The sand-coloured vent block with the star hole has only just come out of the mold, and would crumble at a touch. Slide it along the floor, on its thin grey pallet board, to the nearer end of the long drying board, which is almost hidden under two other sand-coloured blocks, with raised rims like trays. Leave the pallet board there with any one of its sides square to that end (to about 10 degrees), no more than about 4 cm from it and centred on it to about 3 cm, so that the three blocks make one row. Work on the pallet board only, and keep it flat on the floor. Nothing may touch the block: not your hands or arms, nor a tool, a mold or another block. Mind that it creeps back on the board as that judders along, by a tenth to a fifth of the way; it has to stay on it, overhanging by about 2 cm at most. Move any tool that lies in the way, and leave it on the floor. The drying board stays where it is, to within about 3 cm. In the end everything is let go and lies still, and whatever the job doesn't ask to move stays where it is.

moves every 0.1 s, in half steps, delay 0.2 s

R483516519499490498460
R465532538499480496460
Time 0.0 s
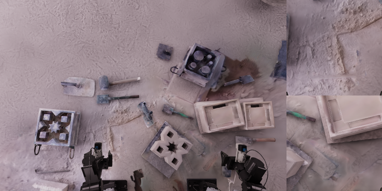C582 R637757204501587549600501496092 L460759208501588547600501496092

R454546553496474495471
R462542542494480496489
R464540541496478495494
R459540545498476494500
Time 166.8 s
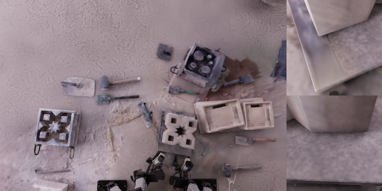C582 R593841183508550586599507486092 L549838191540557572585506448000

R488462530520508501500 L479478553519460493500
R483452534524510502500 L464468571525456497500
R482450537525510504500 L459466579525456499500
R473426548536514506500 L440458599532444501500
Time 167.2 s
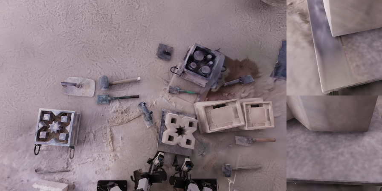C582 R593841183508550586599507487092 L549838192531556576591504460000

R465404560548518508500 L420448619539432503500
R466404559546518509500 L421448616539434503500
R468406559545518507500 L421450614539436503500
R500500500500500500500 L500500500500500500500
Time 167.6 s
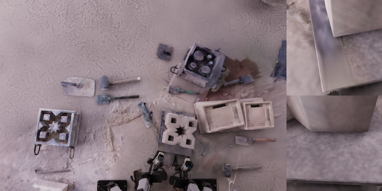C582 R593841183509551586599506487092 L548838192530556577592504461000

R500500500500500500500 L500500500500500500500
R501504497 L508498499
R504504499 L510500498
R504504499 L510498498
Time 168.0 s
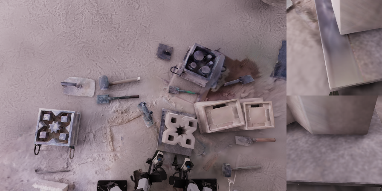C582 R592840183509549587599507486092 L547839193528556578593506463000

R504504499 L510498498
R504504499 L510498498
R503508503497502499500 L510498498
R505512507496502495500 L510498498
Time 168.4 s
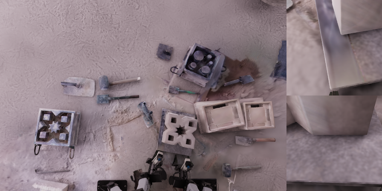C582 R592840183509548587599507486092 L546839193528556578593506463000

R503512508494500496500 L508498499
R500506511497502497500 L507498502
R497500516500506500500 L507498502
R497498520501506502500 L507498502
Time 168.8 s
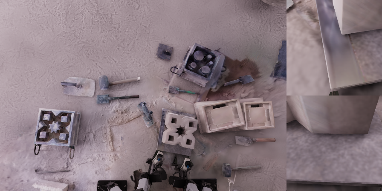C582 R592841183509548587599506486092 L546839193527556578593505463000

R497498520501506502500 L507498502
R497498520501506502500 L507498502
R496498518501506502500 L507498502
R497498520501506502500 L507498502
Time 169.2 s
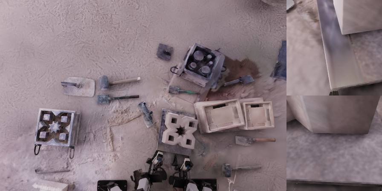C582 R592841183509548587599506486092 L546839193527556579593506464000

R497498520501506502500 L506500500
R497498520501506502500 L508500499
R497498520501506502500 L508500499
R497498520501506502500 L508500499
R497498520501506502500 L508500499
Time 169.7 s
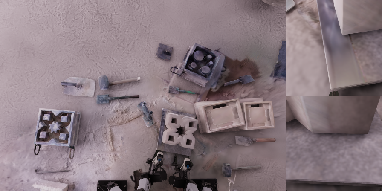C582 R592841183509548587599506486092 L546839193526555579593507465000

R497498520501506502500 L508500499
R497498520501506502500 L508498499
R497498520501506502500 L508500497
R497498520501506502500 L508500497
R493470532516512503500 L508500497
R488444547533518503500 L508500499
R487420558544524503500 L508500499
R489398570556530503500 L508500497
R498386569563532498500 L508500497
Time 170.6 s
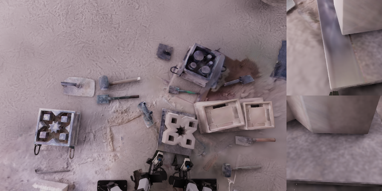C582 R592841183510548587599506486092 L546839193526555579593507465000

R508378569568532494500 L508500497
R508382567565530491500 L508500497
R510382567564530489500 L506498498
R504408556550522492500
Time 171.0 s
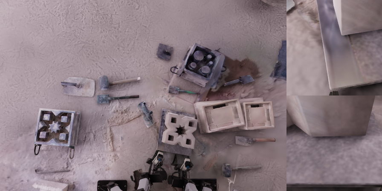C582 R592840184512546588598507483092 L547839193526555579593506464000

R500500500500500500500 L489504500
R500500500500500500500 L485504499
R506492498 L485504499
R504492500 L485504499
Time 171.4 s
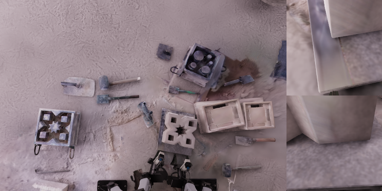C582 R590838185512541590597514481092 L549838193530556578593503462000

R500492500 L485504499
R504496499 L485504499
R504498499 L487502500
R504498499 L492500501
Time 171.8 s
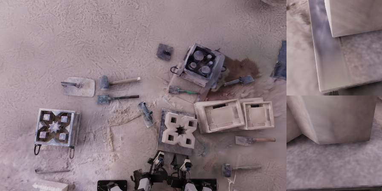C582 R590838185512541590597514481092 L549838193529556578593504463000

R504498499 L496500500
R504498499
R504500499
R504502499
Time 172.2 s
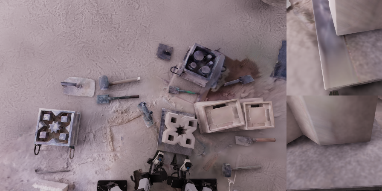C582 R590837185511541590597514481092 L548839193528556578593505463000

hold
hold
hold
hold
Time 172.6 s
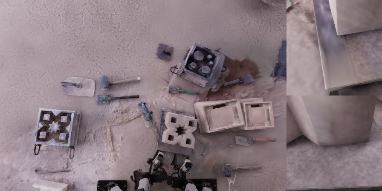C582 R591837185511541590597513482092 L548839193528556578593505464000

R509512495492496495500
R516520492486494490500
R519522489481492490500
R514520491482494492500
R509516495485494495500
R501514502490496497500
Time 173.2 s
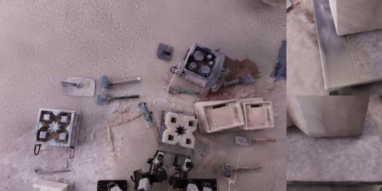C582 R594840183511547588599506485092 L548839193528556578593505464000

R496510508
R495506510
R502506510499502498500
R504508511497506499500
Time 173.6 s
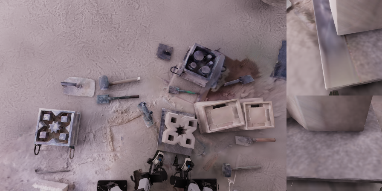C582 R594841183509551586599505487092 L548839193528556578593505464000

R507510512497508499500
R507508512497508499500
R506506511499506498500
R506504511501506497500
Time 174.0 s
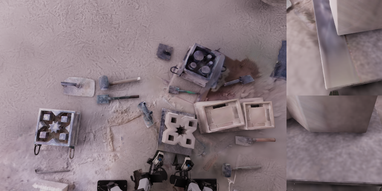C582 R593841184509552585599506486091 L548839193528556578593505464000

R506502511501506497500
R506502511501506497500
R506502511501506497500
R506502511501506497500
R506502511501506497500
R506502511501506497500
R506502511501506497500
R506502511501506497500
R506502511501506497500
R506502511501506497500
R500472530516512498500
R496444548532516499500
R501416559545522494500
R507390572560528489500
R509380578564532487500
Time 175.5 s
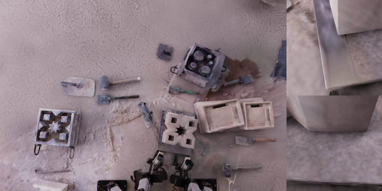C582 R593842184509553585599505486091 L548839193528556578593505464000

R514372584570536487500
R500500500500500500500
R500500500500500500500
R486496514508502504500
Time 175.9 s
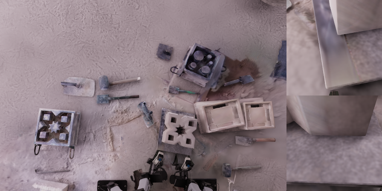C582 R594841183510551585599503487092 L548839193528556578593505464000

R489498510506500498500
R496500506
R492498507
R492498507
